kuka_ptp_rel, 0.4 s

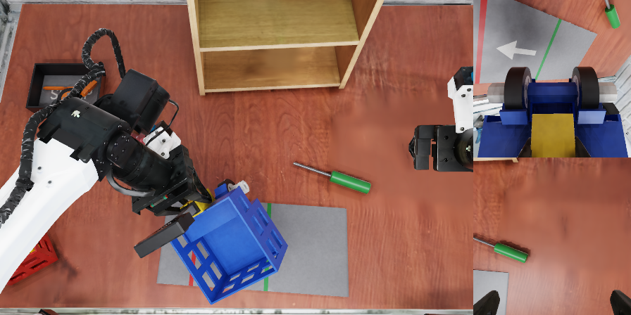R joints -2 74 71 -62 -1 -2, 300 -311 211, 42 0 -91, 1 -100 0, 93. L joints -28 88 78 -72 36 -47, 211 80 203, -18 -58 -80, 33 -80 50, 30. Camera 22 22 855, 37 0 -93, 0 -100 0

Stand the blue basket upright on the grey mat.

R: GRIP(94.4)
L: PTP_REL {A1 1.51, A2 -0.31, A3 -6.01, A4 3.91, A5 1.52, A6 -13.87}
L: GRIP(0.0)
